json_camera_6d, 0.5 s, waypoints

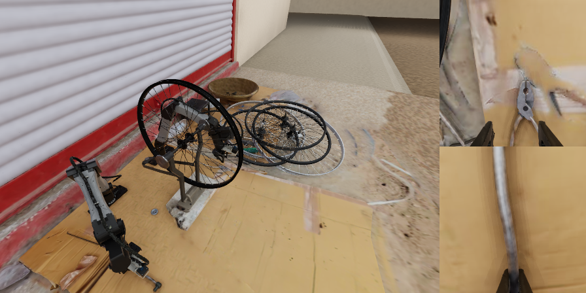R -341 486 795, 17 84 52, -53 52 -67, 9. L 26 76 1230, 28 81 52, -45 59 -68, 43. Camera 887, 0 -79 -61
{"right": {"position": [-0.341, 0.486, 0.795], "rotation": [0.833, 0.160, -0.530, -0.528, 0.518, -0.673], "gripper": 0.009}, "left": {"position": [0.026, 0.076, 1.230], "rotation": [0.851, 0.044, -0.523, -0.445, 0.588, -0.675], "gripper": 0.043}}

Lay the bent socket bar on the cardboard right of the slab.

{"right": {"position": [-0.343, 0.490, 0.798], "rotation": [0.843, 0.157, -0.515, -0.512, 0.529, -0.677], "gripper": 0.000}, "left": {"position": [0.018, 0.082, 1.228], "rotation": [0.866, 0.061, -0.497, -0.446, 0.545, -0.710], "gripper": 0.044}}
